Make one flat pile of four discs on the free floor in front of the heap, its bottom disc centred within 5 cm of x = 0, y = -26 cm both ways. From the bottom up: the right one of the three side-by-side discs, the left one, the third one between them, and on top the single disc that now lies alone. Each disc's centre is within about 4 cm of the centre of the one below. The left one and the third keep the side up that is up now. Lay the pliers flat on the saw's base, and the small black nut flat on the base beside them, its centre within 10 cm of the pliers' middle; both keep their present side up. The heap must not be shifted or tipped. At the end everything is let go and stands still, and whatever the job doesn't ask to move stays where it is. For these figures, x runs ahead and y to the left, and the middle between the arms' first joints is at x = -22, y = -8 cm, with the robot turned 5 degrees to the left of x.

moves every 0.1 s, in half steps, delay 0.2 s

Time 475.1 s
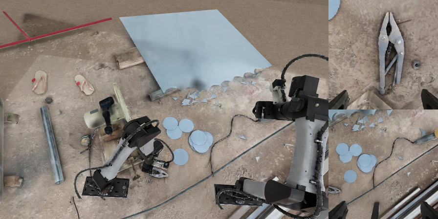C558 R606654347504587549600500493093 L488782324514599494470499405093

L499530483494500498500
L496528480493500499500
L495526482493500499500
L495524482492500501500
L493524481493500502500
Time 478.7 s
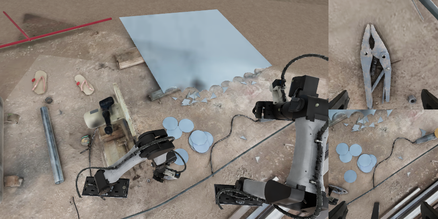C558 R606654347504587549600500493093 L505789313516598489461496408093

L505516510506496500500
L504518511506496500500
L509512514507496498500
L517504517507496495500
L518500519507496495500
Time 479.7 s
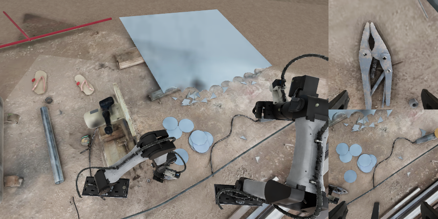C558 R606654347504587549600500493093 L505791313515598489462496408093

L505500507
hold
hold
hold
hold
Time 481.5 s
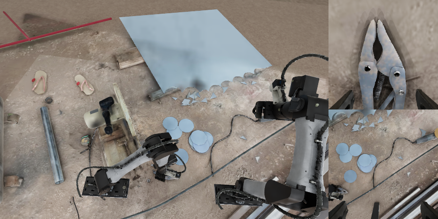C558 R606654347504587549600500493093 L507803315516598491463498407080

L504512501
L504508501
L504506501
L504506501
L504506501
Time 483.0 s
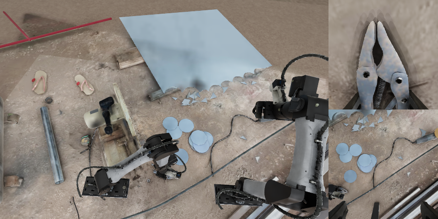C558 R606654347504587549600500493093 L508805316517598493463499407056

L498494493497500500490
L501484490
L509456487
L523430486
L502396491494488498490
L495370509494474489490
L483356522493460481490
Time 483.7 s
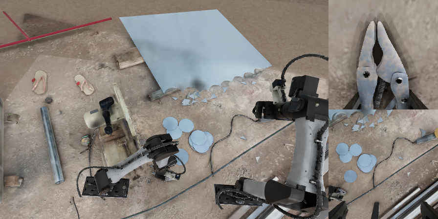C558 R606654347504587549600500493093 L505802312512599490463496407056

L469360529491452476490
L457376521491450476490
L456390514493450475490
L458412508493452478490
L462428507494454479490
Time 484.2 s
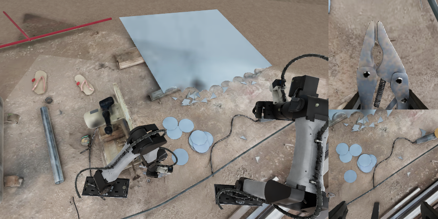C558 R606654347504587549600500493093 L491780313517598489488491401056

L482446511496464480490
L481454513497464482490
L474456512498460485490
L464458514499452486490
L455462509498450490490
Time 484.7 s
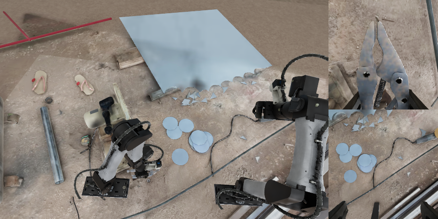C558 R606654347504587549600500493093 L477771311522597490516486402056

L460468510497450492490
L464472517499450492490
L469474523501450490490
L470476525502450491490
L472478526502450494490
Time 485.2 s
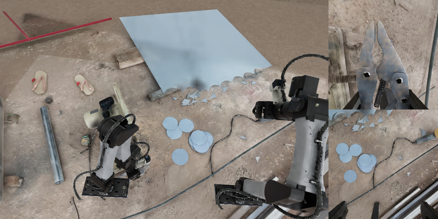C558 R606654347504587549600500493093 L464767311523597493548482414056

L472480529502452494490
L469484529504450495490
L466486526503450497490
L463486521503450497490
L462486522504450498490
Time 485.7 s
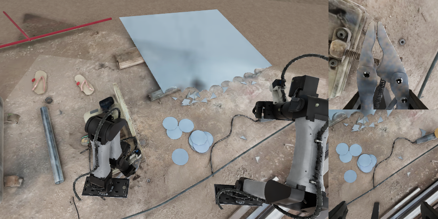C558 R606654347504587549600500493093 L456765314524597499574481436056

L461488532508450499490
L461490538510452501490
L462492541510450501490
L457494540509450502490
L454498540509450502490
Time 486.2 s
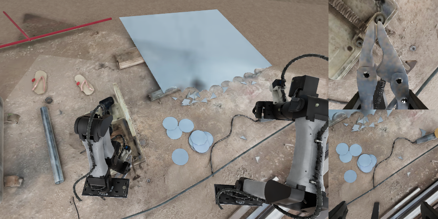C558 R606654347504587549600500493093 L447765317522597505592481465056

L452502540507448504490
L449510546507448504490
L445514550507448504490
L440522559506450505490
L436528567506450508490
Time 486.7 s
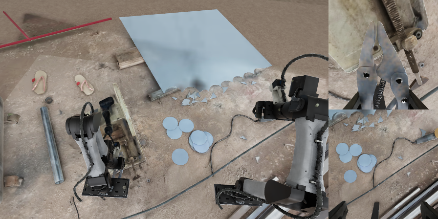C558 R606654347504587549600500493093 L438767322517598512599483497056

L454518553506466508490
L455522551506470511490
L454530550504470514490
L446540559502468515490
L442538563505468518490
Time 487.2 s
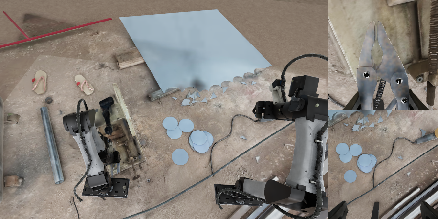C558 R606654347504587549600500493093 L429774330509598515597488522056

L447530560507472519490
L452524551507476519490
L459518541505480518490
L469508529505484515490
L477508523506490511490
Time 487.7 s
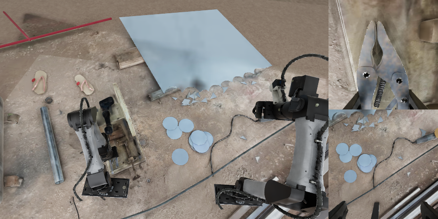C558 R606654347504587549600500493093 L421783339499599515593496537056

L483508520506494508490
L486512519505496507490
L487508521506496508490
L486504522508498507490
L487502521508498507490
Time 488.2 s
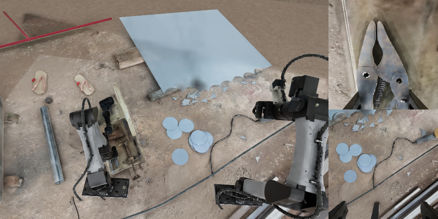C558 R606654347504587549600500493093 L419788340496599513591499542056

L487504518508498507490
L487504518508498507490
L487498518508498507490
L487496518508498507490
L487496518508498507490
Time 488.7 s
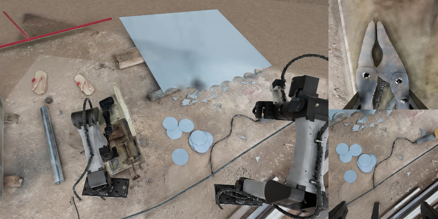C558 R606654347504587549600500493093 L419790340495599514591499542056

L487496518506498505490
L487496518506498505490
L488496516506498505490
L490494518506498505490
L490496518506498505490
L488496516506498505490
L490496515506498505490
L491496513505498504490
L491496513506498505520
L491496513505498504520
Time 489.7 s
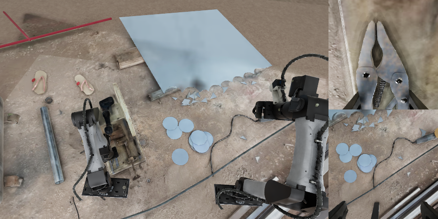C558 R606654347504587549600500493093 L419790340495599514591499542056

L491496513505500504518
L500496497
L506498484
L509498484494502498500
L508482485
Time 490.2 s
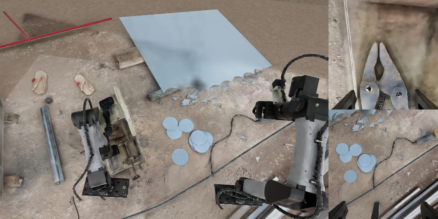C558 R606654347504587549600500493093 L417790345491598519590500543075

L506466490
L503442497
L499426507
L518424479501504493464
L539428444501506487464
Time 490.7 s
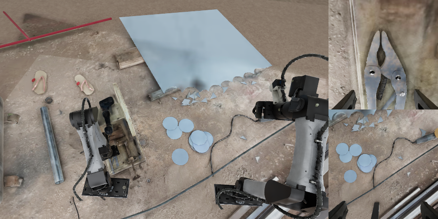C558 R606654347504587549600500493093 L417785342492598517590500543075

L555444418496512483482
L561454424496518486500
L560456446501522487500
L544466477505520491500
L547470477502528494500
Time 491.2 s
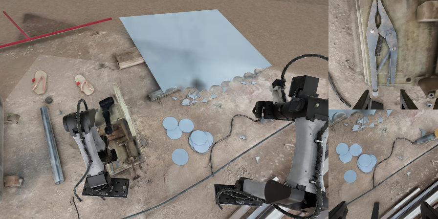C558 R606654347504587549600500493093 L424771330497599515592497539040

L556476469498538496500
L550482470497534497500
L546488469494536498500
L546492474492538501500
L552494471489546501500
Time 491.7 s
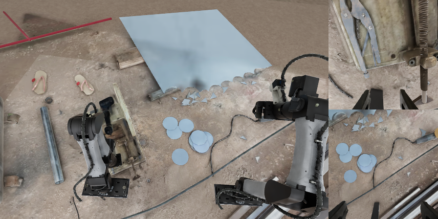C558 R606654347504587548600500493093 L434766324502599516598495520040

L553498464486550501500
L544504462483548504500
L544506464482548505500
L546510474482548505500
L544512477481548507500
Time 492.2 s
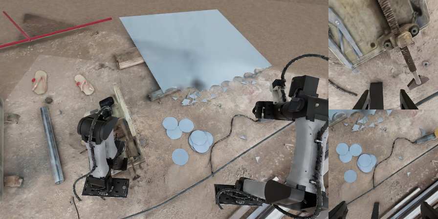C558 R606654347504587548600500493093 L444765319505599509599496489040

L544516474478548510500
L542520470475548513500
L548522473474548515500
L551524475473546516500
L555526479472546520500
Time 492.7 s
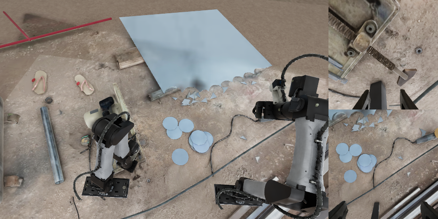C558 R606654347504587548600500493093 L456768318503600500590497456040

L555528479469544523500
L552534474468542528500
L545540470468540533500
L515528465472528529500
L506530460473524534500
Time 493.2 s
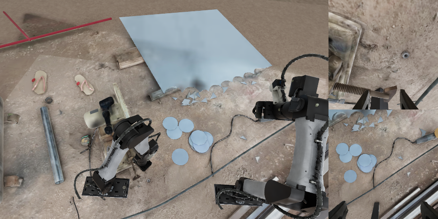C558 R606654347504587548600500493093 L474775320493599490573498431040

L508534457473524537500
L506534463475520534500
L509534460477520533500
L496526459477516533500
L490528462478514534500
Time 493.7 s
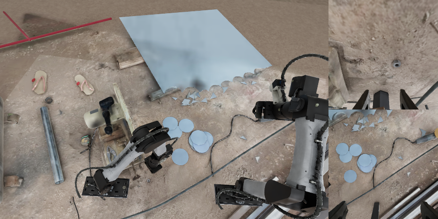C558 R606654347504587548600500493093 L484784318477596483559500420040

L478524465483510525500
L464518466487506521500
L457514470488502516500
L460516476490502515500
L465516480492500512500
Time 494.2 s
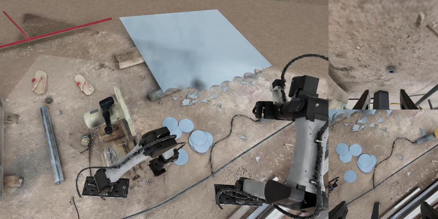C558 R606654347504587548600500493093 L486791314466592479554500416040

L470516482492502509500
L476516485493500508500
L478518486495500506500
L481514486495502506500
L484508488495502506500
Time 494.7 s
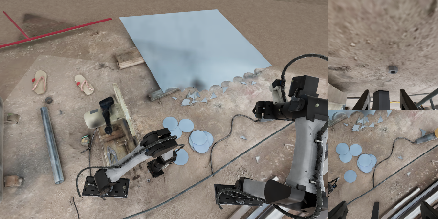C558 R606654347504587548600500493093 L483794312464590477554501416040

L484504488495502506500
L485502490495500506500
L485502490495500506500
L484502488495500506500
L485502490495500506500
L487500491496500505500
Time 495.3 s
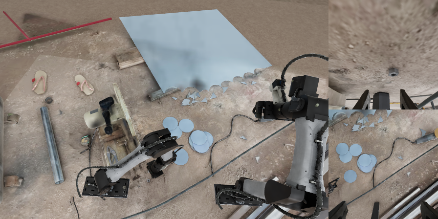C558 R606654347504587548600500493093 L483795312464590477554501416040

L492498493
L495496496
L495496496
L497498497
hold
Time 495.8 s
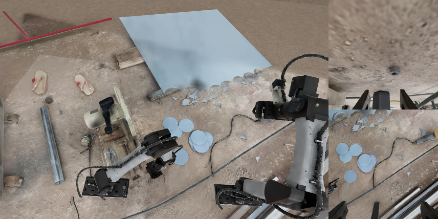C558 R606654347504587548600500493093 L481795311462589476553501415040

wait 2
L506510484
L511520472
L514524469
L508528475
L505528488
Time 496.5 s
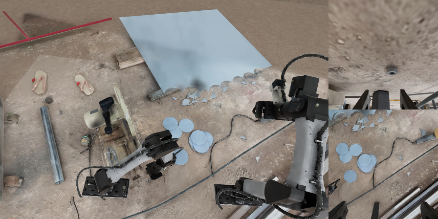C558 R606654347504587548600500493093 L481796309460589476552500415040

L504530495504494495500
L507526501504496495500
L510524501502496494500
L511522502504496493500
L507522501504496493500
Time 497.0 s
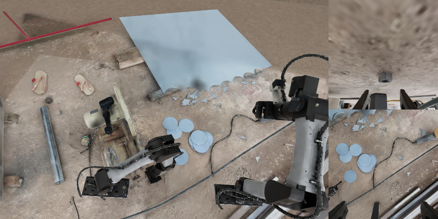C558 R606654347504587548600500493093 L479800305458587476551501414040

L509518502502496494500
L509518502502496494500
L507518501504496495500
L510514501504496495460
L511512502504496495460
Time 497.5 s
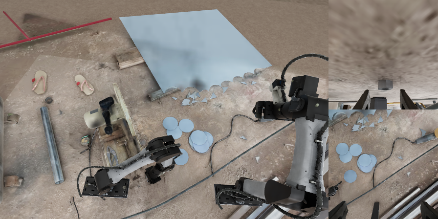C558 R606654347504587548600500493093 L478803305459588476552500414040

L514508505502496494483
L512508505502496494483
L510508504502496494483
L510508504502498494490
L513508503502498494490
L513508503502498494490
L510508504502498494490
L510508504
L510508504
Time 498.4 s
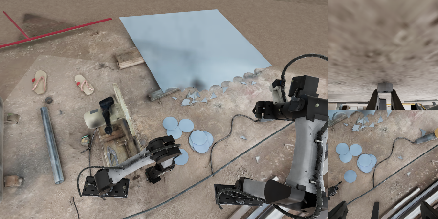C558 R606654347504587548600500493093 L478803305459588476552501415017

L510506504
L510506504
L511508502
L514500505
L518492507
L529466515
L540440521
L539426526505486488490
L530418526506474487490
L504422520508462488490
L490434515506454490490
L489438512506452487490
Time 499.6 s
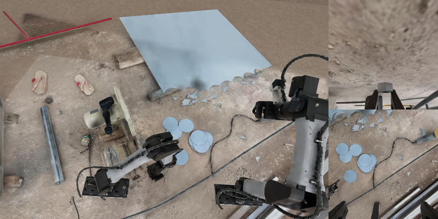C558 R606654347504587548600500493093 L483796308468591475559499419017

L498438517509452481490
L507440522510452479490
L511442523511454478490
L509448524510456479490
L504450520509458481490
